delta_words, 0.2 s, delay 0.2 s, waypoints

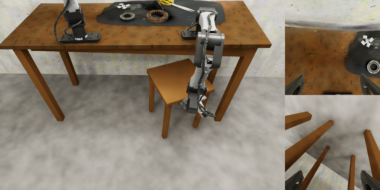R 277 874 696, 20 93 29, -83 32 -46, 93. L -379 227 1146, 1 89 46, 100 -3 4, 93. Camera 539, -2 75 67, 100 2 0

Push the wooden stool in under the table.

R left 29 up 13 near 30 tipnear 4 cw 9 tipleft 5 close 1 L open 1
